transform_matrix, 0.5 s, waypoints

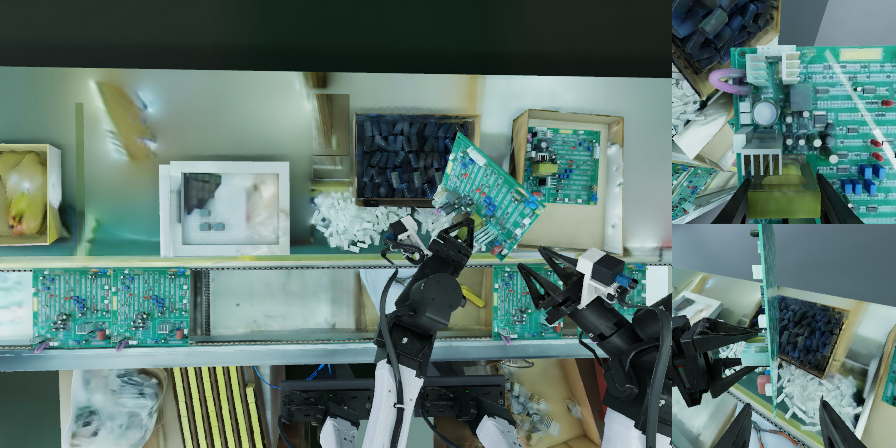R 366 -179 286, 69 51 -51, 47 -86 -21, 46. L 417 -83 224, 69 -63 -37, 53 8 85, 43. Camera 444 189 896, -2 -5 -100, -1 -100 5
right matrix: 0.544 0.471 0.694 0.366 0.092 -0.856 0.508 -0.179 0.834 -0.213 -0.510 0.286; gripper: 0.046
left matrix: 0.503 0.527 0.685 0.417 0.772 0.082 -0.630 -0.083 -0.388 0.846 -0.366 0.224; gripper: 0.043

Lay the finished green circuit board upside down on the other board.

right matrix: 0.525 0.479 0.704 0.361 0.096 -0.855 0.510 -0.172 0.846 -0.200 -0.494 0.296; gripper: 0.045
left matrix: 0.503 0.526 0.686 0.418 0.772 0.083 -0.630 -0.083 -0.388 0.846 -0.365 0.224; gripper: 0.000
